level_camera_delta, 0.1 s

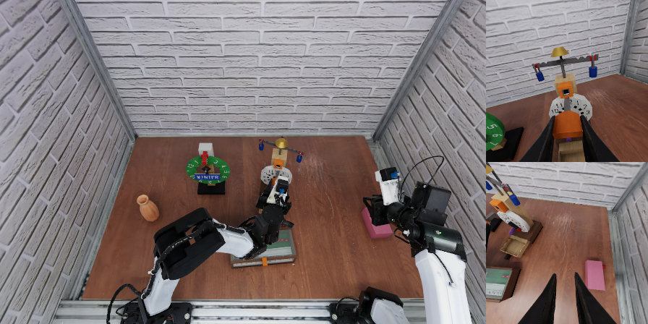R 374 656 376, -15 63 76, 98 0 20, 26. L 110 714 470, 20 2 98, 97 15 -20, 34. Camera 896, 0 79 62, 100 0 0

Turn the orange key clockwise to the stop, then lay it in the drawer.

R500500500500500500499 L498504497489515490495
